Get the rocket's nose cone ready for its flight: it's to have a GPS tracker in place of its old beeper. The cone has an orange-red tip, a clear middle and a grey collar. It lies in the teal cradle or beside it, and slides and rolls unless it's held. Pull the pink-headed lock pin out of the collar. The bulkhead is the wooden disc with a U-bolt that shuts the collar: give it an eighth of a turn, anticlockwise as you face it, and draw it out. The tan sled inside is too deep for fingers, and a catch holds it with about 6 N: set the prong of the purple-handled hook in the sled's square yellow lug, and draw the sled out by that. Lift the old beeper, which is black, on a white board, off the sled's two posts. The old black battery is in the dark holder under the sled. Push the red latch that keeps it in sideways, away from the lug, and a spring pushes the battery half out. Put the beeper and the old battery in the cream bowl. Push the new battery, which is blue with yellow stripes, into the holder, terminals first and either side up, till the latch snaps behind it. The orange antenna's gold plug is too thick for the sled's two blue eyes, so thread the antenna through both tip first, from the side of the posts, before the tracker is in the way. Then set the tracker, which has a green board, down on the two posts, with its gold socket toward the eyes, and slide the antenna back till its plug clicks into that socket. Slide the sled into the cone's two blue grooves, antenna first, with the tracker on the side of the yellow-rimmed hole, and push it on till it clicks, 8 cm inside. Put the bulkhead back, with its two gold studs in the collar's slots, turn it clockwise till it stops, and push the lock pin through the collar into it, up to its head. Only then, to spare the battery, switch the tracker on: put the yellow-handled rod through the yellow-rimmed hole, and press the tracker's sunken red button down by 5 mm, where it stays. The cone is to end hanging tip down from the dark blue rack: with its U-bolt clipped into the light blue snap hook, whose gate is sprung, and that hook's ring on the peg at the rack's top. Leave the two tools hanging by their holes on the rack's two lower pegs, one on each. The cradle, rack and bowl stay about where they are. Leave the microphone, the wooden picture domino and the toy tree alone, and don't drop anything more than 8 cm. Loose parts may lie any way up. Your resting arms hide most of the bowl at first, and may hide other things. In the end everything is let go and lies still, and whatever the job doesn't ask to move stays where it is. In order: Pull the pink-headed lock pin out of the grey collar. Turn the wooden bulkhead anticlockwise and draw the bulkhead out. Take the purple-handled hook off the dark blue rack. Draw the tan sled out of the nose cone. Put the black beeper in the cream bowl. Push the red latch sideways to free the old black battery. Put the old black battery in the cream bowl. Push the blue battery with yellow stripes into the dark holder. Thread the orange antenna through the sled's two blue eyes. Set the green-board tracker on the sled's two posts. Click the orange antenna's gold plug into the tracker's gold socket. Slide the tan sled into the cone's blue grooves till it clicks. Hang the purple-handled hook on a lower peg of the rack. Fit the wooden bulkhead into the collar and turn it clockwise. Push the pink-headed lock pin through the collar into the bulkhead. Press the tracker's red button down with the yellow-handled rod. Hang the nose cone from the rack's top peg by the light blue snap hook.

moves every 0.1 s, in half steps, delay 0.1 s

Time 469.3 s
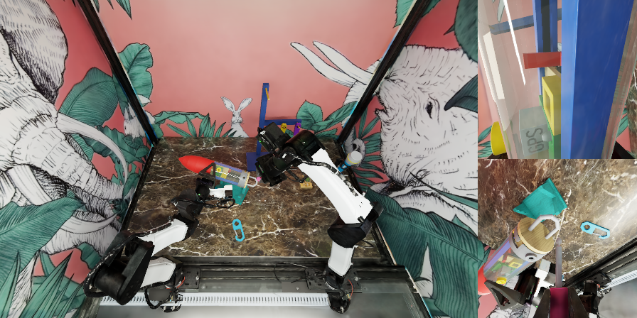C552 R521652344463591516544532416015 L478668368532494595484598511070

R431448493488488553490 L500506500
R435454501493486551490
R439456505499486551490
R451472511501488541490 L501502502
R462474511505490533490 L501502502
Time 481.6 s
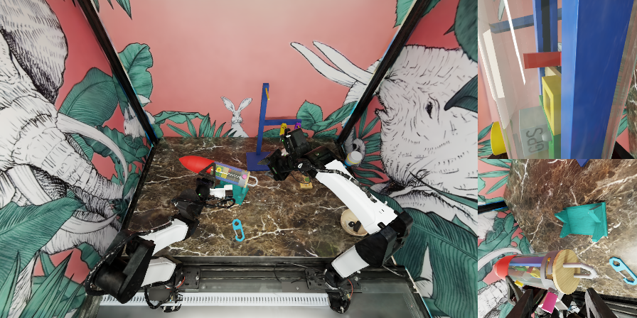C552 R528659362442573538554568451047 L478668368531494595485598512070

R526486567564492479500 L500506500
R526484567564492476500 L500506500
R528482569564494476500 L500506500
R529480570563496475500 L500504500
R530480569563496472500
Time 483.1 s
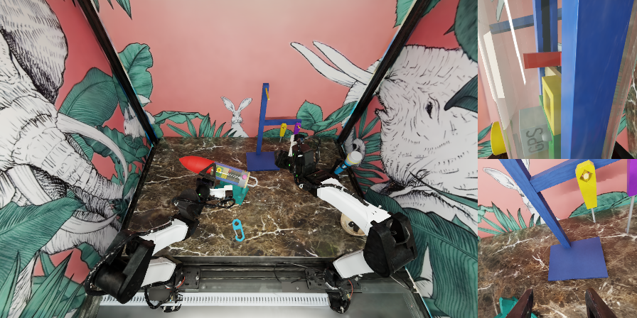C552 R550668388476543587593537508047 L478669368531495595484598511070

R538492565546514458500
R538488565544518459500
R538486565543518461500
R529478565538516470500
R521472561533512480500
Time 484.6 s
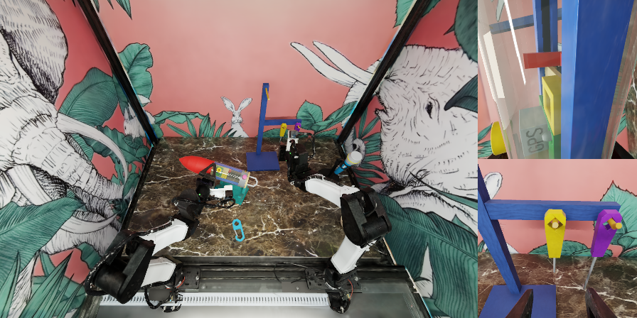C552 R560671408499522598600498502047 L478669368531495595484598511070

R486484520510496505500
R484484519510496505500
R486484517510496505500
R486484517508496506500
R488486513508496506500
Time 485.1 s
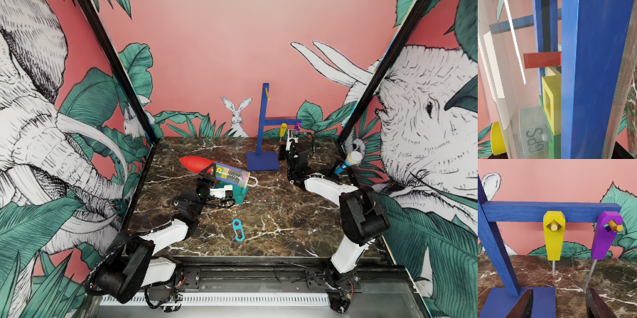C552 R560671409498521598600498502047 L478669368531495595484598511070

R491490508507498505500
R495494504
R497498503
hold
hold
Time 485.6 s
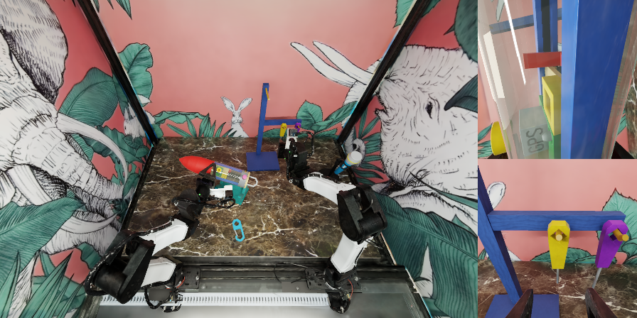C552 R559670411497517598600500503047 L478669368531495595484598511070

hold
hold
hold
R497510521497498500500
R495516544
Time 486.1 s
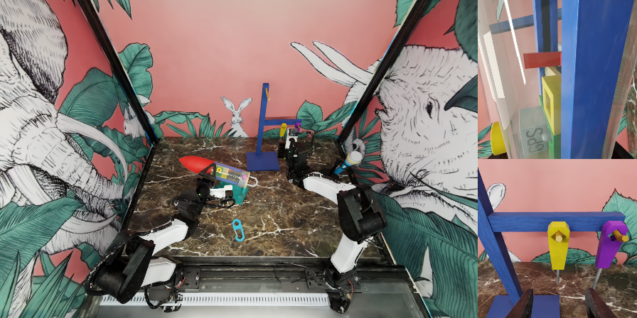C552 R559669411497517598600500503047 L478669368531495595484598511070

R496524556494496500500
R502530551492498499500
R505526533490498498500
R502520527492500499500
R501518523493500498500
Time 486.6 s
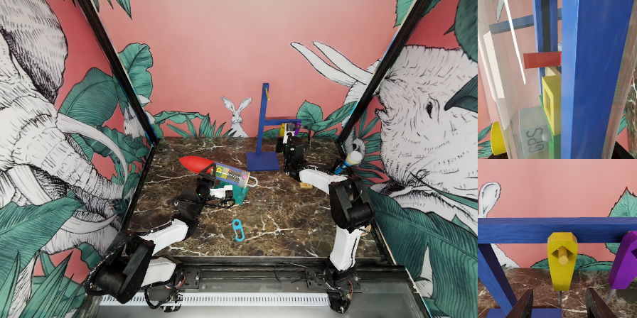C552 R558672421496517598600501504047 L478669368531495595484598511070

R503518521493500498500
R504522517492500497500
R506522516492500497500
R505520515495500497500
R505512515496500498500
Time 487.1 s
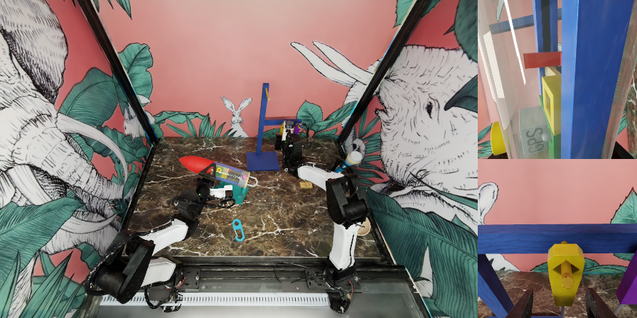C552 R557672425495518598600502504047 L478669368531495595484598511070

R506504513500500500500
R506502510
R505502506
R504506502
R504504502
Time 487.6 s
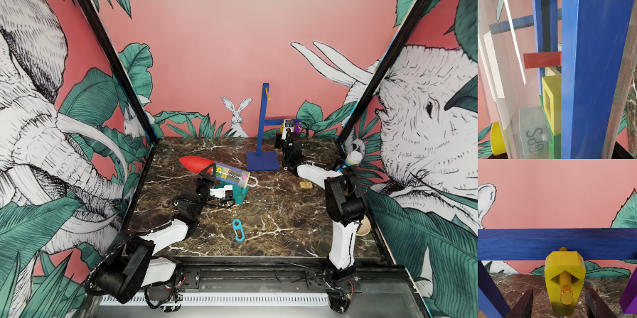C552 R557672427495517598600502505047 L478669368531495595484598511070

R504504502
R504504502
R504504502
R503504500
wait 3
R500502500499500498460
R500502500499500498460
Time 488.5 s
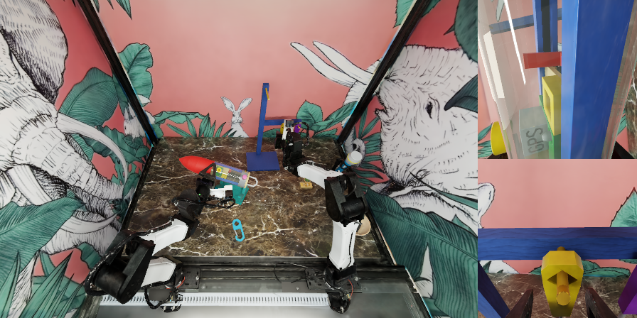C552 R558673427495517598600502504038 L478669368531495595484598511070

R500502500499500498472
R500502500499500498479
R500502500499500498479
R500502500499500498479
hold
hold
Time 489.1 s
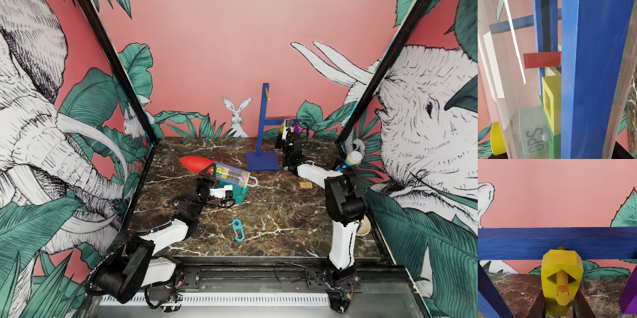C552 R558673428495517598600502504023 L478669368531495595484598511070

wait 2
R502490496502502499490
R503478492500504497490
R503480479
R502480466503504500490
R506478458
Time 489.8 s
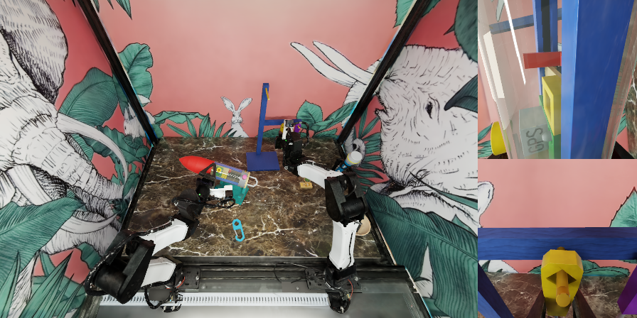C552 R558673427496518598600501504023 L478669368531495595484598511070

R506476452504504502490
R508474451505504503490
R508476448505504503490
R505478432505504503490
R505474420505504503490
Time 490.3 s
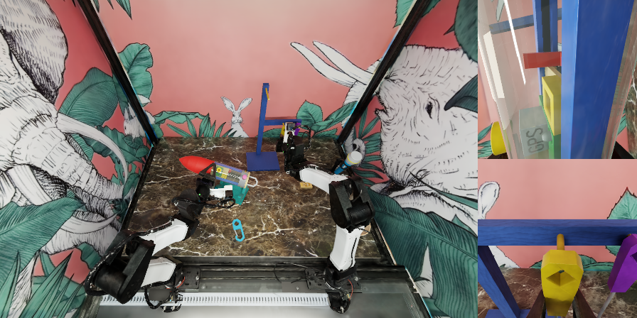C552 R558672420496518598600501504023 L478669368531495595484598511070

R483456417510496502490
R463432421518488503490
R451422428521482503490
R446424431523480502490
R441428432521478500490
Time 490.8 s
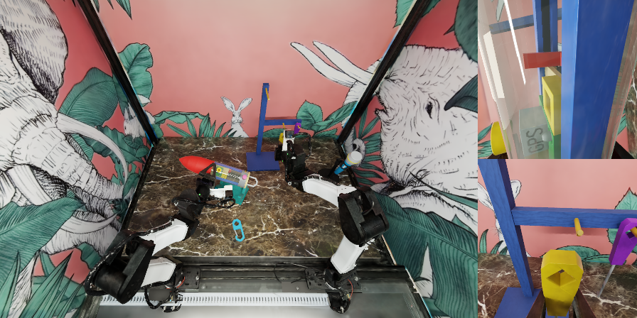C552 R553669407490518598599499510023 L478669368531495595484598511070

R438430432521476500490
R453438445518480500490
R454440444518480500490
R451440440518480500490
R440440430518478500490
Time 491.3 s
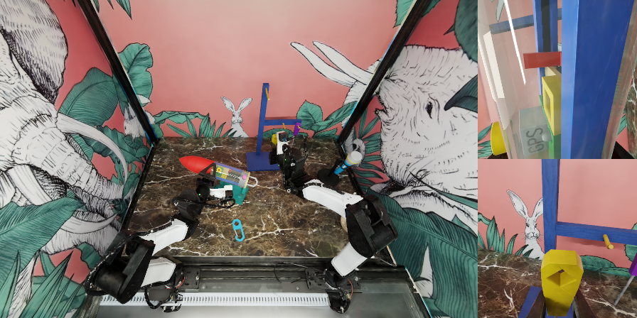C552 R542661398478511597597496523023 L478669368531495595484598511070

R451444440517480501490
R455442441518480503490
R453444440518480503490
R446442431520478501490
R453446440517480501490
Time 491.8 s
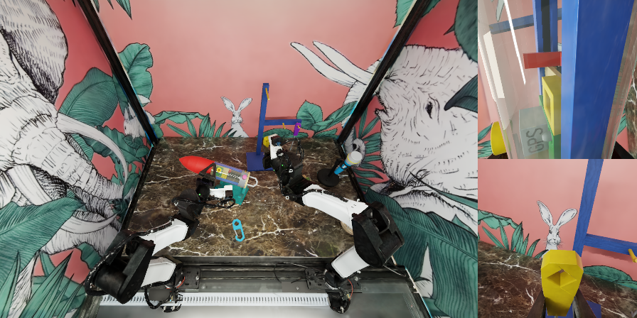C552 R531655389465506594593493535023 L478668368531495595484598511070

R456444440518480503490
R456442440518480503490
R447438432521478503490
R454442437518480503490
R455440436520480504490
